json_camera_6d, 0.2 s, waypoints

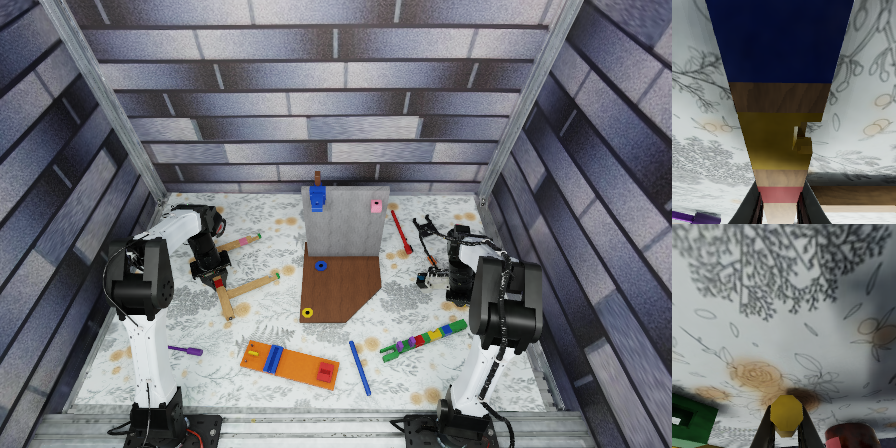R 346 214 939, 24 68 69, 32 -73 61, 17. L -334 176 964, 10 81 58, 89 -33 31, 24. Camera 875, 0 -64 -77
{"right": {"position": [0.346, 0.214, 0.939], "rotation": [-0.918, -0.074, 0.390, 0.316, -0.730, 0.606], "gripper": 0.017}, "left": {"position": [-0.334, 0.176, 0.964], "rotation": [-0.442, -0.491, 0.751, 0.892, -0.329, 0.310], "gripper": 0.024}}

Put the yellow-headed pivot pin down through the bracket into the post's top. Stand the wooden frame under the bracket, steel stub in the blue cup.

{"right": {"position": [0.346, 0.213, 0.931], "rotation": [-0.918, -0.070, 0.391, 0.316, -0.724, 0.612], "gripper": 0.000}, "left": {"position": [-0.334, 0.173, 0.956], "rotation": [-0.442, -0.482, 0.757, 0.892, -0.325, 0.314], "gripper": 0.000}}
